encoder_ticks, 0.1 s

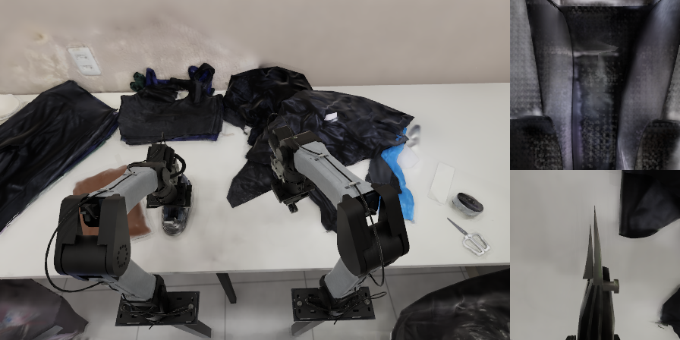R joints 21 93 70 -68 0 0, 259 -131 108, -1 -1 -100, 36 -93 0, 20. L joints -3 92 51 -38 -1 -3, 297 217 39, 19 1 -98, 0 -100 -1, 80. Camera -120 -30 865, 54 0 -84, -2 -100 -1
2286,3104,2839,1277,2050,2046,20,2015,3090,2626,1611,2034,2016,80

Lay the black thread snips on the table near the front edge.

2478,3115,2831,1312,2057,2310,8,2010,3105,2625,1649,2044,2014,60
